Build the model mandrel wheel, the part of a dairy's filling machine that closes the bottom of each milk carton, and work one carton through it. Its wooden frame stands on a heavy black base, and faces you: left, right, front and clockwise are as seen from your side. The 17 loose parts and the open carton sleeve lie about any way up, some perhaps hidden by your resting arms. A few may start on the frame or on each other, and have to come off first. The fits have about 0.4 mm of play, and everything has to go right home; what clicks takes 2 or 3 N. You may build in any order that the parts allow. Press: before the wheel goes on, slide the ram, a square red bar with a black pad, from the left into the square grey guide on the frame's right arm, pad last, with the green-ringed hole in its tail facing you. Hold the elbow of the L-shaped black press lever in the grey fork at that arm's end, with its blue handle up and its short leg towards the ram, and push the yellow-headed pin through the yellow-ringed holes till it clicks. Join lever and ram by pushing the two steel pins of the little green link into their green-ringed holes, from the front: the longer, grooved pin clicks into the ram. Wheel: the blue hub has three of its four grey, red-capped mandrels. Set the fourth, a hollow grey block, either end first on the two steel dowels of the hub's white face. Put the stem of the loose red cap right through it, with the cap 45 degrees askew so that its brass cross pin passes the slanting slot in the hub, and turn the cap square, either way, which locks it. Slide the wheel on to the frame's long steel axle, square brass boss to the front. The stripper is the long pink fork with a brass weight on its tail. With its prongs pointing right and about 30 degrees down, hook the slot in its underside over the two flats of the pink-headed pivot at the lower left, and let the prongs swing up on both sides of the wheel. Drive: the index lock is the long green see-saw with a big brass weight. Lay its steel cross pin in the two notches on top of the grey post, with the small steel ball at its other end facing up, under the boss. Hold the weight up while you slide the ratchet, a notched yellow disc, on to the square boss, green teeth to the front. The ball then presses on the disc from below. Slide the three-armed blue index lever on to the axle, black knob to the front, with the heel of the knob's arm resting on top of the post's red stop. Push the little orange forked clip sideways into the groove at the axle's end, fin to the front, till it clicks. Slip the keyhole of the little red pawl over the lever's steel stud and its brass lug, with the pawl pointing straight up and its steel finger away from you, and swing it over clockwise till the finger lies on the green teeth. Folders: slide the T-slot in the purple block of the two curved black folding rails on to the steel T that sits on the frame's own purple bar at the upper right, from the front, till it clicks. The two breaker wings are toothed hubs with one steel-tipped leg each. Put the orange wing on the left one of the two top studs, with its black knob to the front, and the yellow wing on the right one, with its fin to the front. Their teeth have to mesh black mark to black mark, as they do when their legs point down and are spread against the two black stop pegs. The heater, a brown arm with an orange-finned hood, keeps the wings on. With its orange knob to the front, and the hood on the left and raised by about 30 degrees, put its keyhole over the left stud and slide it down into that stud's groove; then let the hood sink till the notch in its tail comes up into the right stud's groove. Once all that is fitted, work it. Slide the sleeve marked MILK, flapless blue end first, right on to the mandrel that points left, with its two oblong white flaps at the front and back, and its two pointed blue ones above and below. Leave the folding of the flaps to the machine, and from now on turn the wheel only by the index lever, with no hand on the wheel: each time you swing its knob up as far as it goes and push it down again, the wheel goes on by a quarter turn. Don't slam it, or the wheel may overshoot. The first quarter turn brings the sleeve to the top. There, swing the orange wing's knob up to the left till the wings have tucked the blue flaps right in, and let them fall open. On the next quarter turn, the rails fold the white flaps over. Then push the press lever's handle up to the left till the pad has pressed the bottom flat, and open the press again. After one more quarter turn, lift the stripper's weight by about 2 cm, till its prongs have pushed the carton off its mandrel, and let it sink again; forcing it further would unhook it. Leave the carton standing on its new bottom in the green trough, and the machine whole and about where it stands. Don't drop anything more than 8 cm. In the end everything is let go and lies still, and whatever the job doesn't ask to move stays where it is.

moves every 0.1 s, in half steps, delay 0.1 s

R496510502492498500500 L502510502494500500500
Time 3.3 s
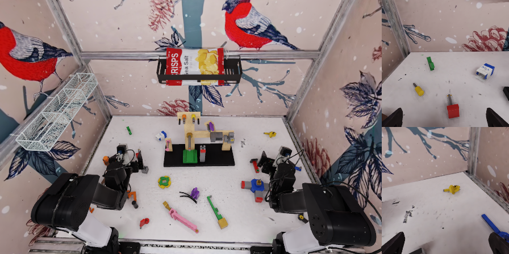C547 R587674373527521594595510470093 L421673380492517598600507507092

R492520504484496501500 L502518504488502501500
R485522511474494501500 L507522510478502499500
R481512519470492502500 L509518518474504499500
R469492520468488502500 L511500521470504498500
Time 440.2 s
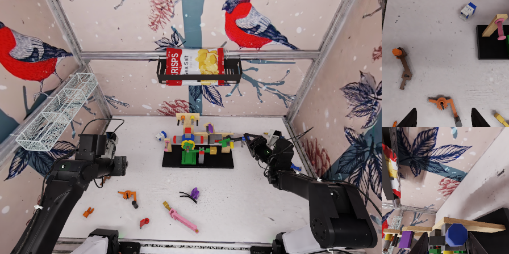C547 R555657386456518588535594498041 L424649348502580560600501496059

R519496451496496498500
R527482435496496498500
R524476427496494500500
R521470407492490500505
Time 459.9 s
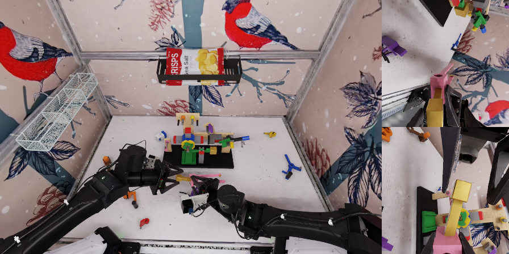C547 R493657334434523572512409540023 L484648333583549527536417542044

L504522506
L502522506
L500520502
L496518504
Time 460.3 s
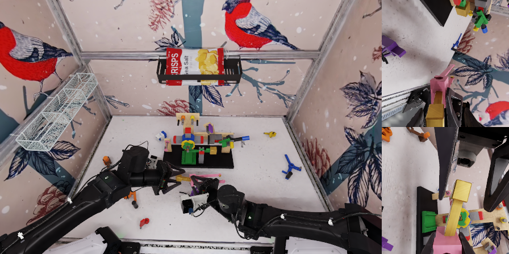C547 R493657334434523572512409540023 L486649333583549527536417543044

L496516504
L496518504
L496518502
L496518502
L494518502
L494518502
L494518502
L494518502
L494518502
L496514502
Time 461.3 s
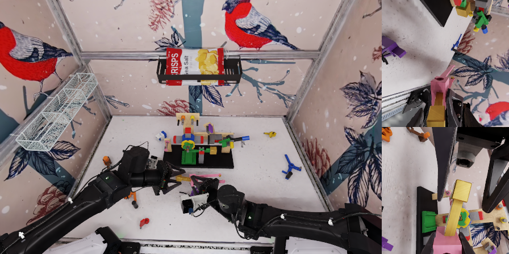C547 R493657334434523572512409540023 L486650334583550527536417543044

L498506504
hold
L500500502500500500464
L498500502500500502464
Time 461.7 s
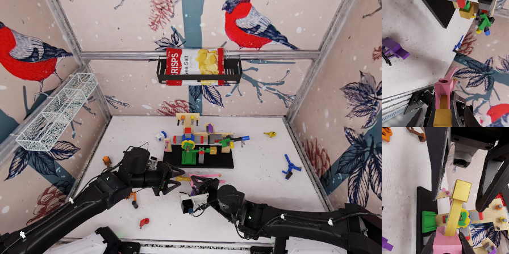C547 R493657334434523572512409540023 L485651334582550527536418543035

L498500502500500502481
L500500502500500500493
L500500502500500500493
L500500502500500500493
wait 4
R500500500500500500514
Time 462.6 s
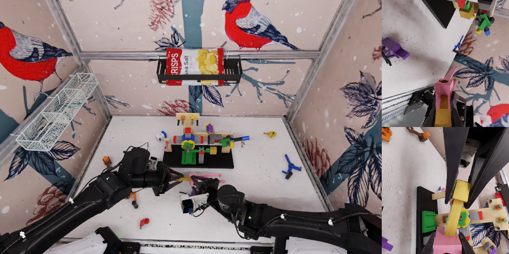C547 R493657334434523572513409540023 L485651334582551527536418543016

hold
R500502500500500498515
R502510500498500496505 L500494498
R511512487496500494500 L500494498
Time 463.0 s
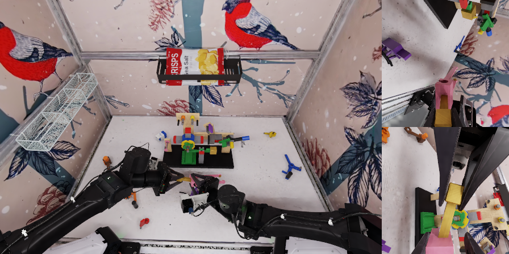C547 R493656334434521572514409539038 L485652334582551527537418544016

R521514477496500492500 L500494498
R536510462495502490500 L492500500504504504490
R550508451493504490500 L482506503507506510490
R543502450493506488500 L457510516515514523490
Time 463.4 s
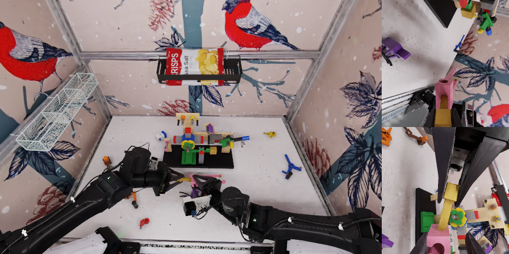C547 R495654330433521571514409539040 L485652334582551526537418543016

R534496454493510488500 L431514530522518535490
R520492453493512484507 L408504539528522541490
R509484451491512482507 L400488535532530538490
R513464447495514484507 L404482541534536538490
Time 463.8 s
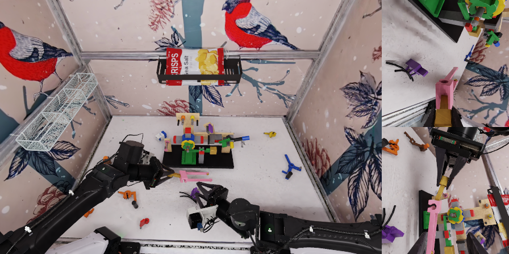C547 R497648320432521570514410540044 L473655342573562530551422536016

R521450445497514486500 L414484547534540538490
R530456454495514488505 L444508569532548540490
R536464468491516488500 L467528590530552540490
R551494523478528491505 L489540599524548535490
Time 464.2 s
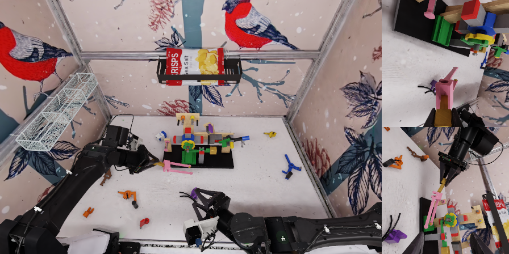C547 R496637309431521569515411542051 L459654355563571530570431518016

R562516565466538494500 L499542598520542529490
R586542610454554496506 L500520574515528517490
R599556621446558501500 L499500554513518509490
R612564610440560509500 L497488526508510504490
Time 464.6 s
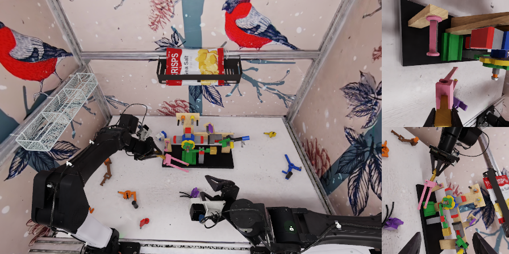C547 R505634321446530579529419551057 L459663369558578523580440501016

R619568596435560515500 L499484510506506502490
R626568573433562524500 L498486500
R631566559431564530500 L498490498
R634564535434566536500 L498488498
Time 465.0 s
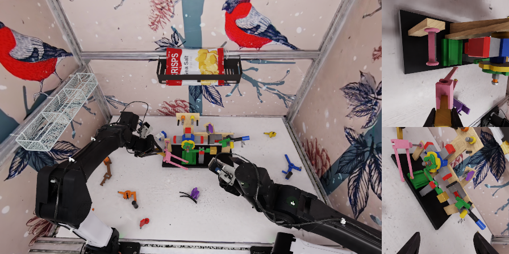C547 R526640340474547584559439553058 L459663372558578524581441497016

R635564517434568540500 L500488498
R628560495438570545500 L500488498
R623556481441572549500 L500488498
R610548466449570551500 L500488498
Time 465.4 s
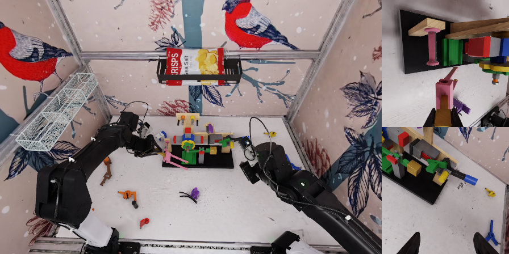C547 R549645348494564576589468533058 L459663372558578524581441497016

R604542458453568551500 L500488498
R574534458464552540500 L500490498
R552526463472538530500 L500492500
R520522469477520519500 L500496500
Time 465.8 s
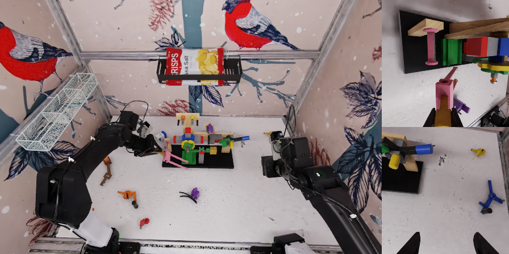C547 R568648346505575566600493500058 L459662372558578524581441497016

R505520476481508511500 L500496500
R499518478484502505500
R499516480486500503500
R501514482488500501500
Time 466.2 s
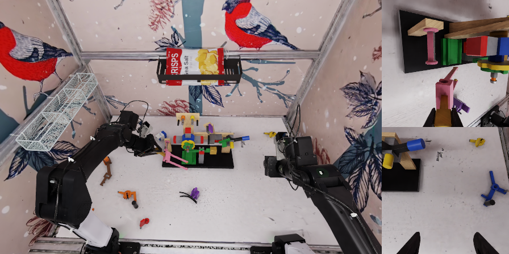C547 R569648345504577563600499495058 L459662372558578523581442496016

R501514482488500501500
R501514482488500501500
R501514482488500501500
R501514482488500501500
R503514482488500501500
R503514482488502499500
R503512484490502499500
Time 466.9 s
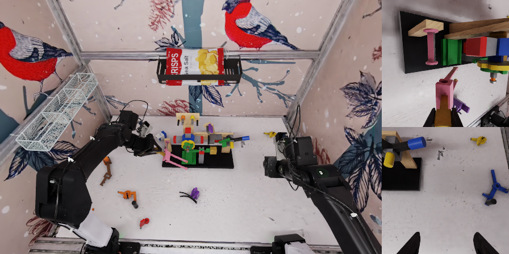C547 R568649345503578562600500495058 L459661372558578524581442496016

R501510486490500499500
R501508488492500498500
R501508488492500498500
R499508488492500498500
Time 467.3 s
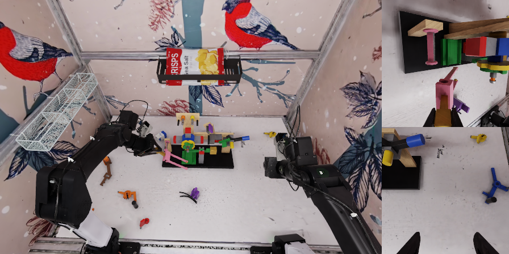C547 R569649344503579562600500495058 L459661372558578524581441496016

R501508488492500498500
R501508488492500498500
R501508490492500498500
R501508490492500498500
R501508490492500498500
R501506490492500498500
R501506488492500498500
R501506488492500498500
R501508488492500498500
R501508488492500498500
R501508490492500498500 L500500504
R501508490492500498500 L501500510
R501508490492500498500 L501500522
R501506490494500498500 L502500532
R501506488494498498500 L502500538
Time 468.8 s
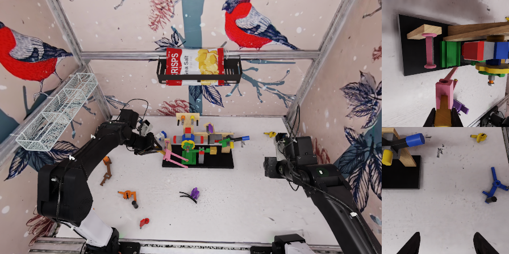C547 R569649344503579561600500494058 L459661374558578524581441496016

R501506490494500498500 L502500540
R499506490 L502502538
R500504492 L502502534
R502504492 L499504524
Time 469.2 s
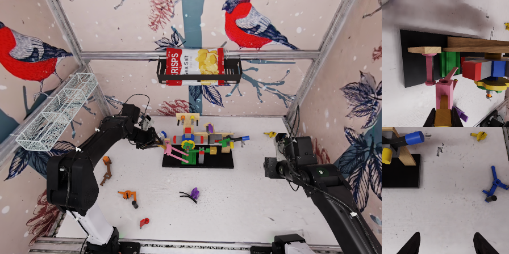C547 R569650344503580560600500494058 L460660381558578524581441496016

R502504492 L499504520
R502504492 L501502516
R502504492 L501502516
R502504492 L501504514
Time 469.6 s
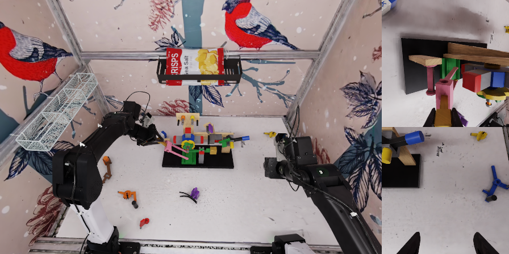C547 R569650344503580560600500494058 L460660385558578524581441496016

R502504494 L501504510
R502504494 L501504510
R502502496 L501504512
L500504508
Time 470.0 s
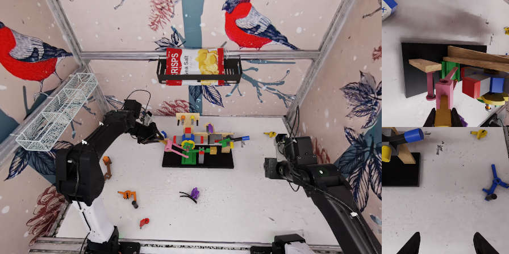C547 R569650343503580560600500494058 L460660388558578524581441496016

L500504504
L500506498
L500504498
L500504500
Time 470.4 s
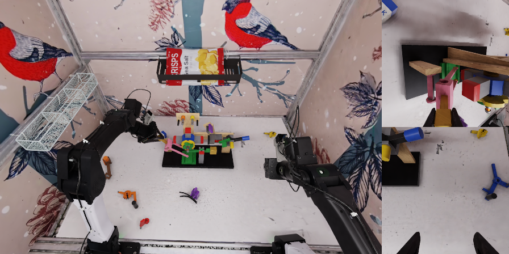C547 R569650343503581559600500494058 L460660389558578524581441496016

L500504500
L500504500
L500504500
L500504498
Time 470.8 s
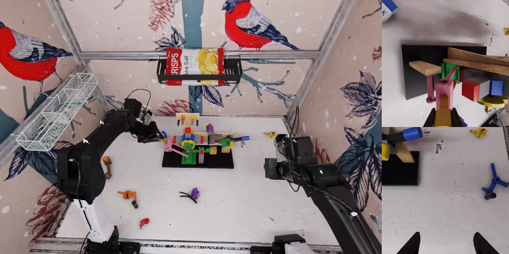C547 R569650343504581559600500494058 L460660389558578524581441496016

L500504498
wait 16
L502500506501504488490
L507498512503506476490
L507498514503506478490
L503502512503504482490
L503500510503502488490
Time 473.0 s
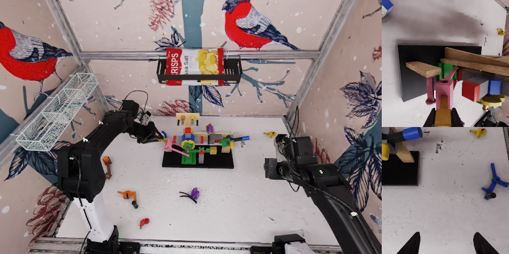C547 R569650343504581559600499494058 L459661389564573522576435496016

L498502508503500490490
L495506510502498492490
L495506510502500492490
L498502508502500494490
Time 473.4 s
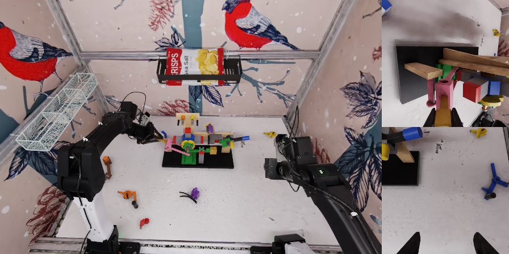C547 R569650343504581559600499494058 L459662390567571522573432497016

L502500506
L504498504
L504498504
L504498504
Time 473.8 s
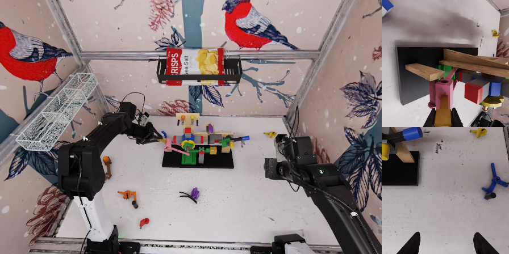C547 R569650343504581559600499494058 L458662391568570522572431497016

L504498504
L504498504
L504498504
L504498504
L504498502
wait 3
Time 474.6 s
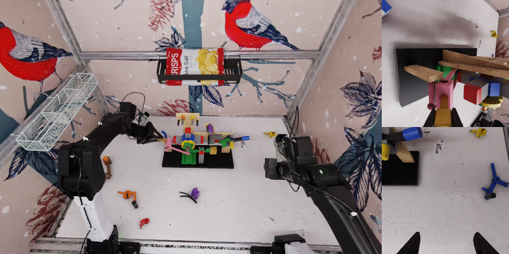C547 R569650343504581559600499494058 L458662391569569523572430496016

hold
L500500500
L500502502
L498504500
L498506500
L498506500
L496504500
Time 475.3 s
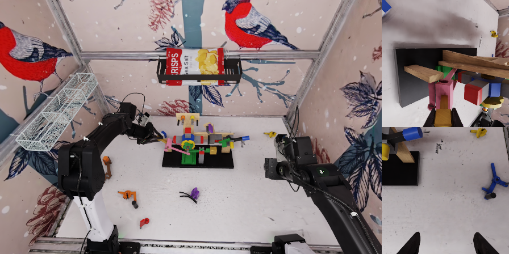C547 R569650343504581559600499494058 L458663391569569523571430496016

L496502502
L496502500
L496502500
L496502500
L496502502
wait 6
L498504502
L498504502
L496504500
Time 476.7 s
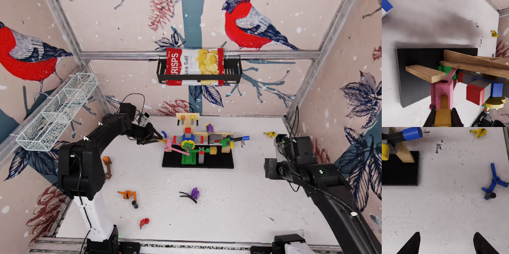C547 R569650343504581559600499494058 L458664391569569523571430496016

L496506500
L494508500
L494510502
L494510502
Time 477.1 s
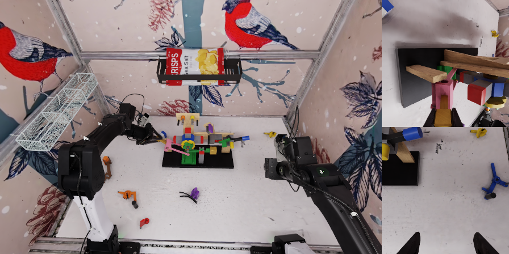C547 R569650343504581559600499494058 L457664391569569523571430496016

L494512500
L494514500
L494514500
L494514500
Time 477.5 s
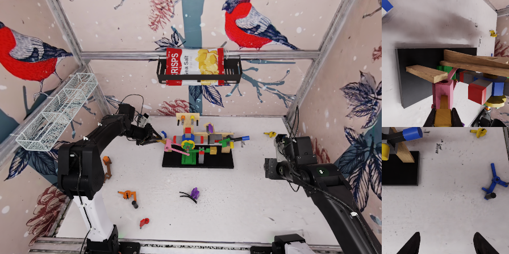C547 R569650343504581559600499494058 L457664391570567523570429495016

L494514502
L494514500498498506490
L494512500498498506490
L494512500498498506490
L494512500498498506490
L494512500498498506490
L494512500498498506490
L494512500498498506490
L494512500498498506490
L496512500498496504490
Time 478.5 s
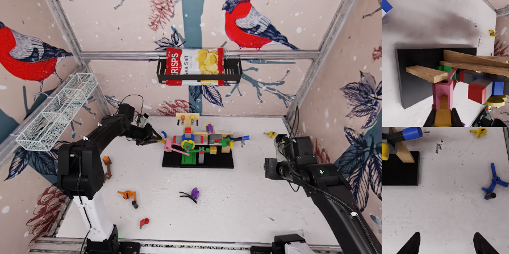C547 R569650343504581559600499494058 L457664391571567523570428495016

L496510500
L494512500496496506490
L492512500494496508490
L490518499493494512490
L488522497491492515490
L488524495489492515490
L490526493489494515490
L491526490487494513490
L493528488485494513490
L495528486485494513490
L495530484483496513490
L497532482483496511490
L499532480481496511490
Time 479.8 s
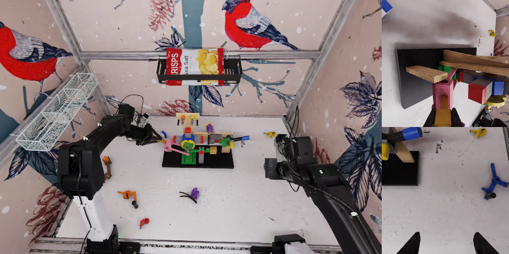C547 R569650343504581559600499494058 L457664391571567523570428494016

L499534478480496509490
L501534478480496509490
L499534480483496511490
L497532482483496511490
L493532486485494511490
L489530491487494511490
L489530491489494511490
L486528495491494511490
L484528499493492512490
L482528501493492512490
L482528501493492512490
L482526501493492512490
L484526501493494512490
L486526499493494512490
L486526499493494512490
L486526499493494512490
L486526499493494512490
L486526499493494512490
L484526501493492512490
L488522499493494510490
L492516498494494508490
L496512498494496508490
L498508498494496506490
L500502498494496504490
L502498500496496504490
L504494500496496504490
L508490500496496504490
L512486499496496506490
L510486499496496506490
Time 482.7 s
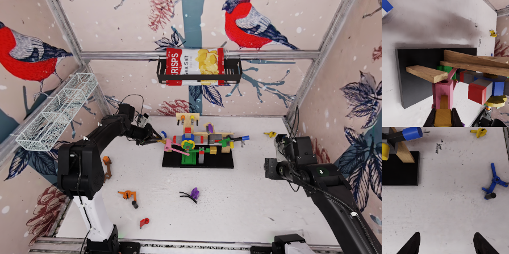C547 R569650343504581559600499494058 L457664391570568523570429495016

L512482499
L514480499
L512482499
L510482499
